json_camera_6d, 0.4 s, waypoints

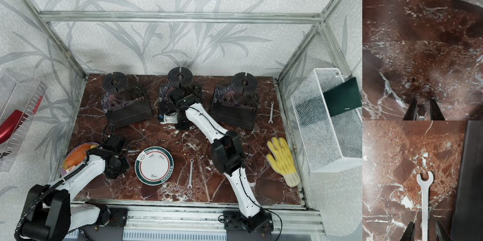R -6 23 974, -15 36 92, 1 -93 37, 26. L -278 235 903, 1 43 90, 88 -44 20, 15. Camera 927, -1 -43 -90
{"right": {"position": [-0.006, 0.023, 0.974], "rotation": [-0.988, -0.070, -0.139, 0.015, -0.931, 0.366], "gripper": 0.026}, "left": {"position": [-0.278, 0.235, 0.903], "rotation": [-0.482, -0.791, 0.376, 0.876, -0.438, 0.199], "gripper": 0.015}}

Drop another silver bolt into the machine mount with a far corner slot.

{"right": {"position": [-0.006, 0.023, 0.974], "rotation": [-0.988, -0.070, -0.138, 0.015, -0.931, 0.366], "gripper": 0.026}, "left": {"position": [-0.278, 0.235, 0.903], "rotation": [-0.480, -0.792, 0.376, 0.877, -0.437, 0.198], "gripper": 0.023}}
